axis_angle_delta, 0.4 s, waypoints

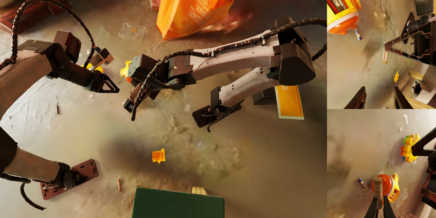R 189 -49 114, 49 41 -77, 67 39 63, 10. L 197 33 139, -38 -61 -69, -60 -41 69, 42. Camera -122 -20 701, 30 -13 -94, -42 -91 -1

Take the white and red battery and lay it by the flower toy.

right position: 0.3 1.9 2.1; rotation: 0.78 -0.46 0.42 6.0; gripper: 0.0
left position: -0.1 -1.0 1.1; rotation: -0.91 -0.27 -0.30 3.5; gripper: 4.1
